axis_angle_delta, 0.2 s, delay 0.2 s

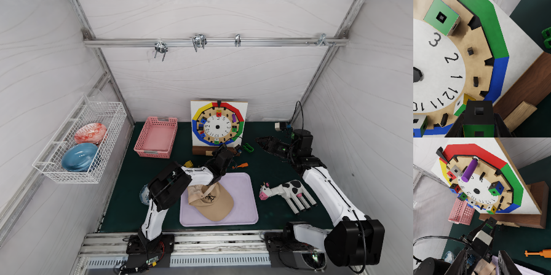R 360 -190 275, 69 64 -34, 24 -64 -73, 35. L 429 -41 133, 94 -19 -29, -35 -58 -74, 25. Camera -121 64 881, 64 -1 -77, -2 -100 0

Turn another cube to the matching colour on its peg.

right position: -0.6 5.3 1.3; rotation: 0.98 0.21 0.00 21.0
left position: -6.8 2.2 8.9; rotation: -0.89 0.17 -0.43 42.4; gripper: 1.5
